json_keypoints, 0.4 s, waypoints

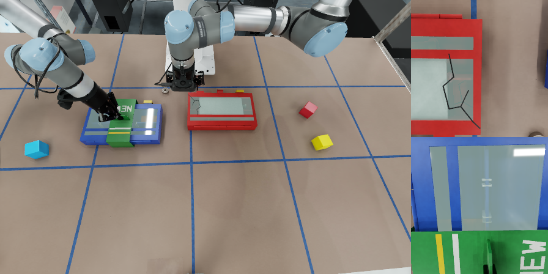R 421 -291 88, 0 24 -97, -100 2 0, 4. L 300 -18 109, -16 2 -99, -3 -100 -1, 88. Camera 803 7 704, -41 7 -91, 5 100 5
{"right": {"points": [420.2, -319.7, 204.1, 432.7, -291.3, 87.6, 408.7, -290.8, 87.6]}, "left": {"points": [318.4, -19.6, 228.0, 297.8, -71.5, 108.9, 301.4, 36.1, 110.0]}}

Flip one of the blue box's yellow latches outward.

{"right": {"points": [420.2, -319.7, 204.2, 430.8, -291.2, 87.7, 410.6, -290.7, 87.7]}, "left": {"points": [363.2, -188.9, 211.0, 321.0, -241.7, 98.2, 324.1, -134.1, 98.0]}}
